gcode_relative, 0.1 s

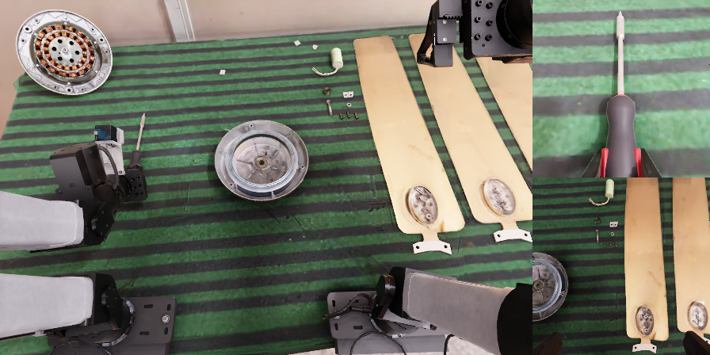R 276 -273 329, 50 0 -86, 2 -100 1, 95. L 293 256 14, 74 2 -67, 4 -100 0, 28. Camera -27 -20 587, 46 -2 -89, -3 -100 1

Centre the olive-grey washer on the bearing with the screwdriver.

T2 G91 G1 X-0.3 Y-0.2 Z-0.1 A0.0 B0.0 C0.0 S0.0
